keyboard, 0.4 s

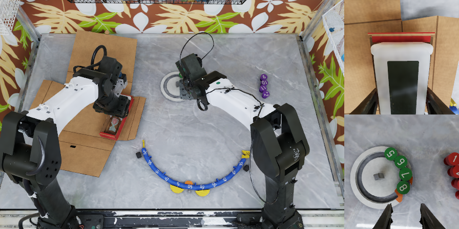R 76 788 458, -3 87 50, 100 0 7, 41. L -188 800 372, 8 99 10, 96 -5 -27, 58. Camera 854, 0 91 41, 100 0 0

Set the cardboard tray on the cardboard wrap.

R> x1 L> a3 f2 w1 q1 x41
